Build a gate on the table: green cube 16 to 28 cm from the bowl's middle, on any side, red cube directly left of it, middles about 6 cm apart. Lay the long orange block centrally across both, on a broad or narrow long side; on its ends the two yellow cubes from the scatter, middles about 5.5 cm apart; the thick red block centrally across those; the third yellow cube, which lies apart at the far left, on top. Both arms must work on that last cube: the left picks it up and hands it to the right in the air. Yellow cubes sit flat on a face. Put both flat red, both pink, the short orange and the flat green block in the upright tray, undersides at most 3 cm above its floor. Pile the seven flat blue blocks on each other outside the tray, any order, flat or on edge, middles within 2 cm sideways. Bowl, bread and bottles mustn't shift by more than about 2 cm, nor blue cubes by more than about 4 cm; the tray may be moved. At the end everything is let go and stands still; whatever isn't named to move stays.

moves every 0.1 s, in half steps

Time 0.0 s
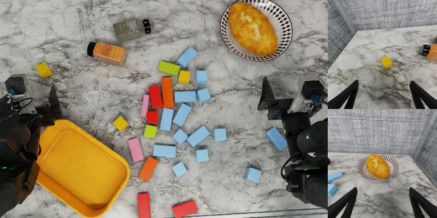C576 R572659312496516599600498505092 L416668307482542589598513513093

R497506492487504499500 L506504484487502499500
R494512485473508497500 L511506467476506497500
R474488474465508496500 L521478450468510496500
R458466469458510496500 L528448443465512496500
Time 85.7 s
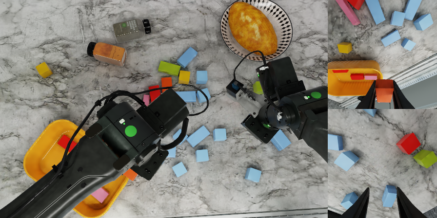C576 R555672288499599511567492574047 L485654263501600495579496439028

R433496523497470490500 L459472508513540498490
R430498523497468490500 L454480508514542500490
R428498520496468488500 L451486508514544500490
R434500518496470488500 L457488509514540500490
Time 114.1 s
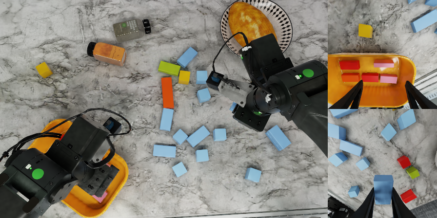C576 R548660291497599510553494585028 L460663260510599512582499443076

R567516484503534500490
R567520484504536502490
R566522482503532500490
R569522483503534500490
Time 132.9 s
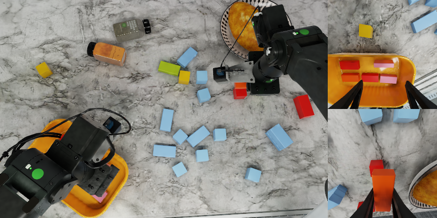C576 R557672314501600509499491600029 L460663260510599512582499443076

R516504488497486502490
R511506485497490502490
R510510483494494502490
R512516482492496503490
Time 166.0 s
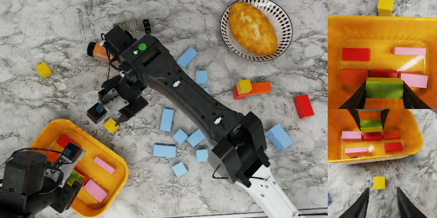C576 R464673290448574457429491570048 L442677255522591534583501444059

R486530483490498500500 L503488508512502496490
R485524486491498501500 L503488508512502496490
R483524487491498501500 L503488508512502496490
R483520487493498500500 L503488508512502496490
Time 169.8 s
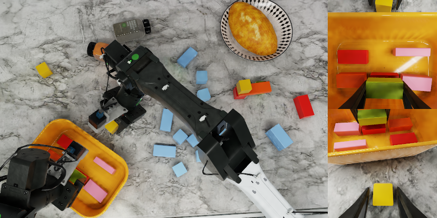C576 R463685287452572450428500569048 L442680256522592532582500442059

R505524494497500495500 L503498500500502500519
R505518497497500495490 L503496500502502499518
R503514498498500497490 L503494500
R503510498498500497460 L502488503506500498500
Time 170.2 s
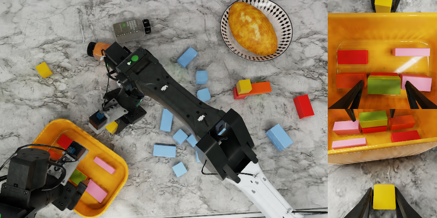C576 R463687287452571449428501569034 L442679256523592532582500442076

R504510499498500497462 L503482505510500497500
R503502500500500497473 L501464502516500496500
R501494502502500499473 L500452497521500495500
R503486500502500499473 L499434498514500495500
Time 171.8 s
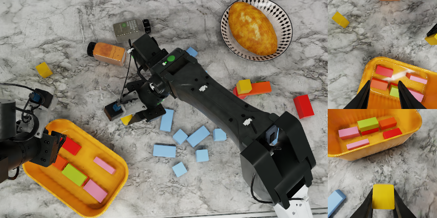C576 R474674290442574467447496585029 L435660277516591538595497468050

R549468541515538497490 L468496562490464500500
R556458544516542496490 L467500563486462500500
R563454546516546496490 L464502563483458500500
R554462538514538495490 L467500553486464500500
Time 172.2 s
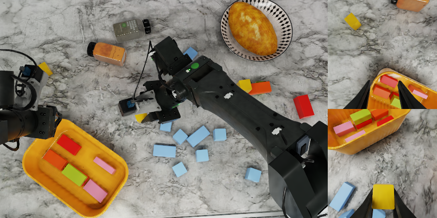C576 R484673292440577478464499593029 L430661289511594533599493485050

R561462540513542493490 L462506554483460500500
R566464544514546492490 L461508552477458499500
R561472533513538493490 L468506545480464500500
R567466538513542493490 L465510547478462501500
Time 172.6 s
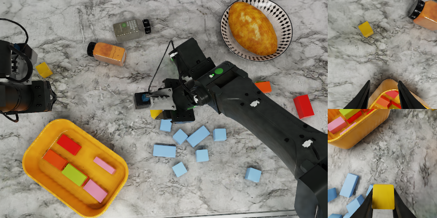C576 R495671294441580491484500599029 L425662301507596527599491505050

R570462543514546492490 L463512541473458500500
R559470534513538493490 L468508535477464502500
R563466536514540492490 L465512540477462502500
R567466538515544494490 L467512536473460500500
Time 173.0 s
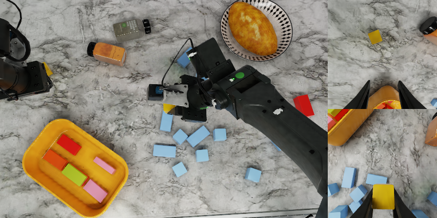C576 R503669296444583501502499600029 L421664310505598519597491521050

R559470534513538493490 L470508537477464502500
R566464541515544497490 L466514539474460501500
R567458545519546499490 L466516534471456501500
R557466535517538500490 L473512524475464503500
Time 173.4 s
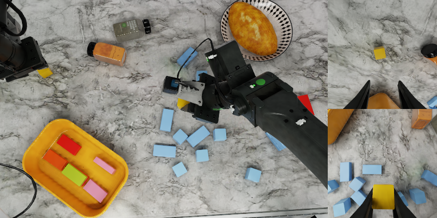C576 R513666298447584513521498598029 L417664322504599514592491538050

R555462539520538503490 L473528524482470503500
R554464540519540506490 L477540519482474503500
R554468538517538507490 L478542528487478502500
R565462539519544506490 L480560520488484504500
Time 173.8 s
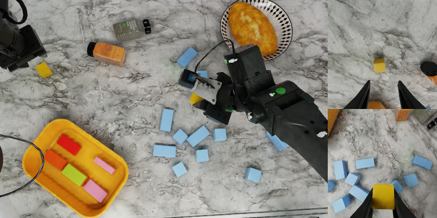C576 R520665300449583523537497593029 L414669329504599511587491548050

R572458542520550508490 L486572498485490503500
R582458542521556509490 L490554490488492504500
R587456546521560509490 L491540491491494504500
R587456546521560509490 L491526491491494504500
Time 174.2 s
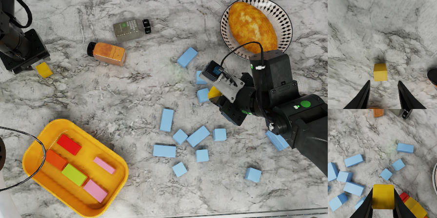C576 R531662303453580538559496581029 L414675329504600509586492550050

R587456546521560509490 L491518491492494506500
R589456545521560509490 L493518490491496504500
R590456544521560509490 L492516489491496504500
R591456541520560508490 L491516491491496504500
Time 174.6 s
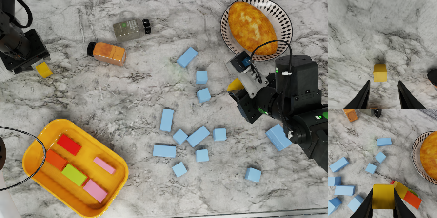C576 R543660306462577551579498562029 L414675329504600509586492550050

R591458538520560508490 L493516490491496504500
R590458536520560508490 L493514490494496505500
R592458535520562508490 L492512489494496505500
R581458538523562508490 L492512489494496505500
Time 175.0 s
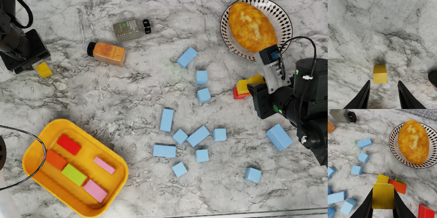C576 R553659308472575560591500542029 L414676330504600509586492550050

R572458539526562509490 L492510489491496504500
R562488542529548506490 L492510489491496504500
R558508542531534505490 L492510489491496504500
R552516542528524502490 L492510489491496504500
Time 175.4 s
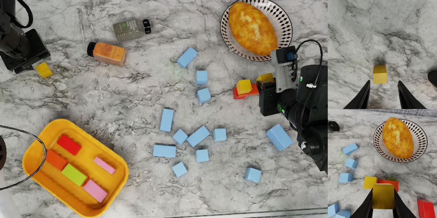C576 R560661310482572568598503522029 L414676330504600509586492550049

R538510536523516498490 L493510487491496504500
R525500531520510498490 L492510489491496504500
R519494523519508496490 L492512486491496504500
R520496518515508497490 L492512489492496506500
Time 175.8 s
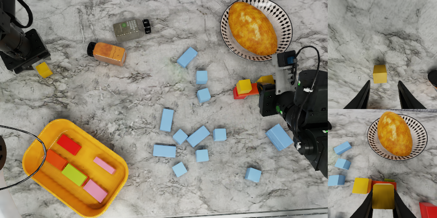C576 R563668311484570569598504518029 L414676330504600509586492550049

R519498516514510495490 L492512489492496506500
R519496516511510495490 L492512489491496504500
R520496515511508495490 L493512487492496503500
R520496515511508495490 L492512489492496503500
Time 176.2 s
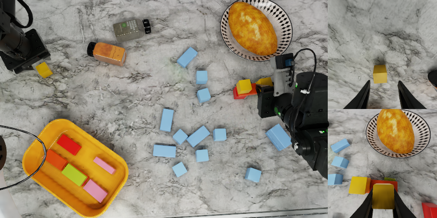C576 R563670311484571569598504518029 L414676330504600509586492550049

R519498513511508495490 L493512487491496504500
R519494513511508495490 L493512487491496504500
R519488516513508493490 L493512487491496504500
R518482519514508495490 L493512487491496504500
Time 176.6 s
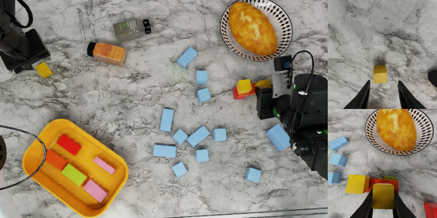C576 R563673310484572568598504518029 L414676330504600509586492550049

R518482519514508495490 L493512487491496504500
R519482516513508493490 L493510490494496505500
R519482516513508493490 L494506492495498503500
R519482516513508493490 L497500495
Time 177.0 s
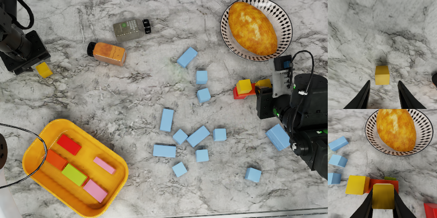C576 R563673311484571568598504518029 L413677329502600506586495551049

R519482516513508493490 L498500497
R519482516513508493490
R519482516513508493490
R517484513511506495490
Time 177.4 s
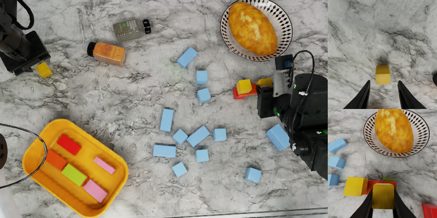C576 R564672312486570570599503516029 L413677329502600506586495551049

R511486509508506497490
R509490506506504498490
R505490504
R504492502
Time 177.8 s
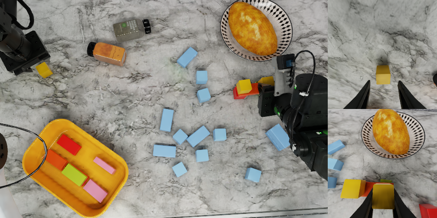C576 R565671312488569571599501515029 L413677329502600506586496551049

R504492502
R504492502
R502492503
R502492503
R502492503
R502492503
R504492502
R503492500
R501492502
R501492502
R501492502
R501496509
R503500515506500501490
R503510510502500499490
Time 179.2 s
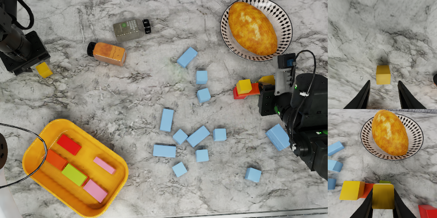C576 R565671313489568573599501514029 L413677328502600506586496551049

R502522506496498498490
R500524500494498499490
R499520498494498499490
R500512500
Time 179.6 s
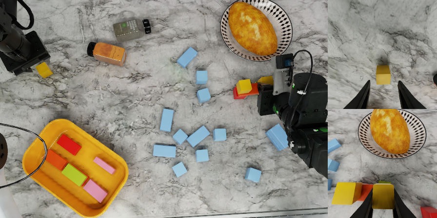C576 R565674314489569571599501514029 L413677328502600506586496551049

R500508500
R500506500497498500520
R499506498497498500520
R499506498497498500518
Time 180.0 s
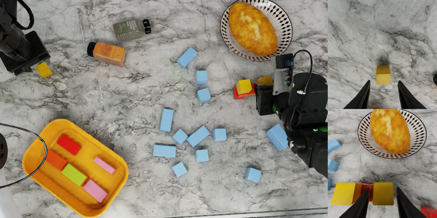C576 R565674314489569571599501514047 L413677328502600506586496551049

R499506498
R500504500
R499506498
R500504500
R500502500
R500494497500498500500
R499486496
R503460490502498499500
R505434487503500498500
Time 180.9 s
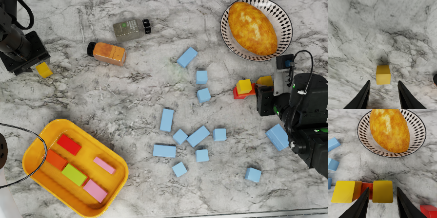C576 R566673312489570571599501514048 L413677328502600506586496551049

R490402485505502497500
R472384488504502495500
R454416481489506495500
R443460469472512498500
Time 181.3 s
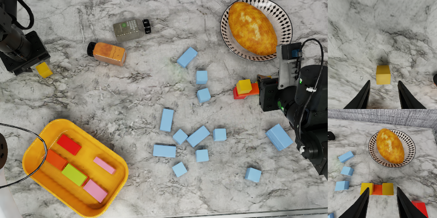C576 R560656313490567574599499515048 L413677328502600506586496551049

R440506457458516500500
R438530451451520501500
R450536455456520500500
R449532456460520499500
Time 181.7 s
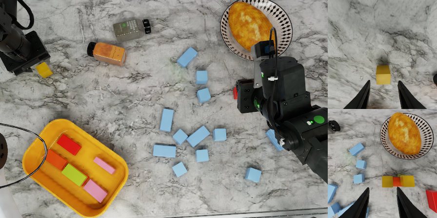C576 R549658308491578562599502512048 L413677328502600506586496551049

R447526457464520501500
R435522458464520501500
R431522459465520503500
R431524459462520502500
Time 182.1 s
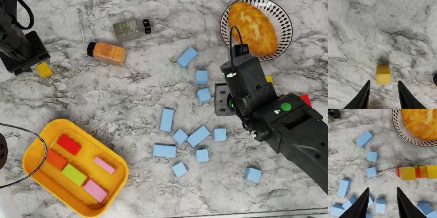C576 R537661304493587548600505505048 L413677328502600506586496551049

R433524455462520502500
R433524455461520501500
R431524451460518502500
R429524450460518502500
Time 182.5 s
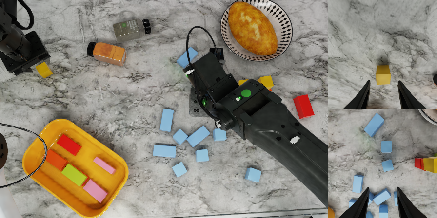C576 R524665300494594534600507498048 L413677328502600506586496551049

R428524448460518502500
R427524446460518502500
R428522448460518502500
R435522458464516501500
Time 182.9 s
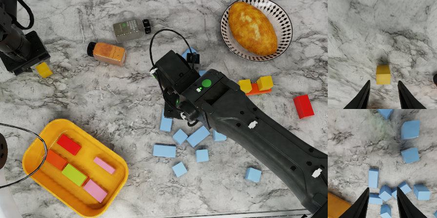C576 R509669295492598518599510489048 L413677328502600506586496551049

R447522467470514502500
R460520475477512502500
R469514478481510501500
R480516480484508499500
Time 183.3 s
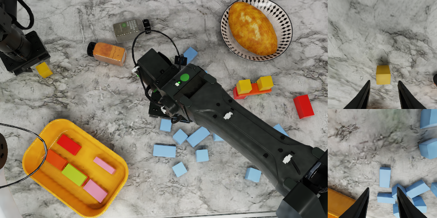C576 R501672294490599510598512483048 L413677328502600506586496551049

R489520481488504497500
R496522481491502494500
R497522482493500493500
R498524484493500493500
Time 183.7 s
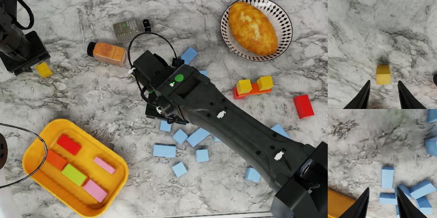C576 R499674294490599509598512481048 L413677328502600506586496551049

R498526484493500493500
R500528486494500492500
R502524486495500494500
R504518485495500494500
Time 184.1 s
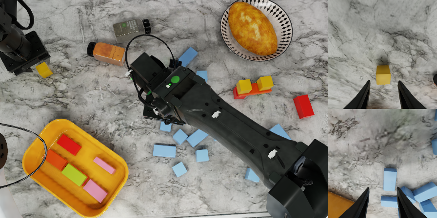C576 R498676294490599509597512481048 L413677328502600506586496551049

R508516484494500492500
R510514483494500492500
R510514483494500492500
R510514483494500492500
